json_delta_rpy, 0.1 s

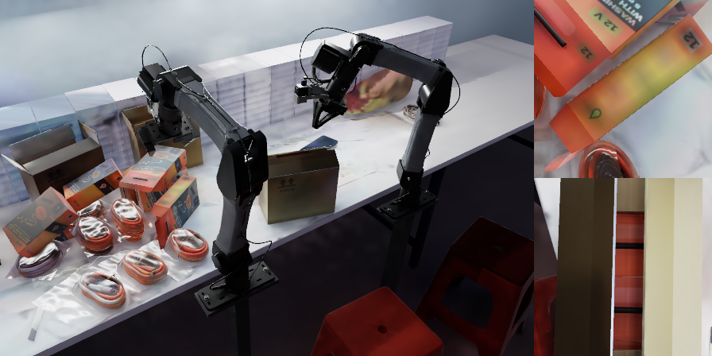R 166 -47 298, 11 46 -88, 96 -26 -1, 5. L 271 362 303, 46 0 -89, 1 -100 0, 92. Camera -685 662 884, 69 -44 -58, -54 -84 0

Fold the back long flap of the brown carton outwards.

{"right": {"position": {"x": 2.9, "y": 14.2, "z": -15.3}, "rotation": {"roll": -2.7, "pitch": 0.8, "yaw": 0.1}, "grip": 0.00}}
